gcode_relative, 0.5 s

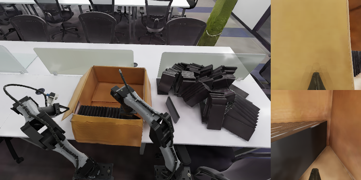R 296 26 161, 8 -16 -98, -5 -99 16, 0. L 310 437 175, 54 -57 -62, 0 -74 68, 0. Camera -88 -11 890, 63 2 -78, 4 -100 1

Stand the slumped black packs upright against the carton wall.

T1 G91 G1 X-3.1 Y-20.8 Z-64.8 A-1.1 B2.2 C-0.2 S0.0
T2 G91 G1 X-0.7 Y-3.9 Z-2.5 A-0.1 B0.1 C-0.1 S0.0
